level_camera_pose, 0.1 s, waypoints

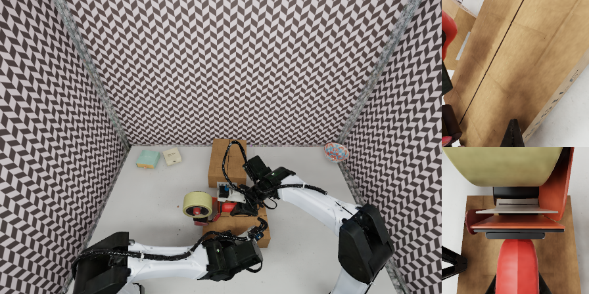R 33 708 374, -61 80 -2, -2 2 100, 27. L 28 752 294, 14 69 71, 51 57 -65, 0. Camera 856, -1 72 70, 100 1 0
R508677343439580498498502600027 L507688323514569571551557435000

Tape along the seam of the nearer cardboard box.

R515681343443582500500501600000 L506690323514570570550556434001
